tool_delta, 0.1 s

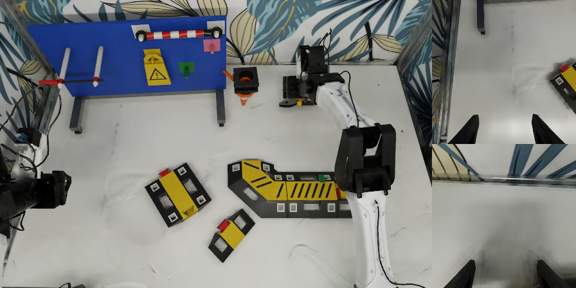R 237 841 653, -2 80 60, 100 0 3, 67. L -357 643 264, 1 82 57, 100 0 -1, 58. Camera 861, -2 88 48, 100 2 0

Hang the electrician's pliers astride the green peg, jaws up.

R489497490500496500499 L500500500500500500501
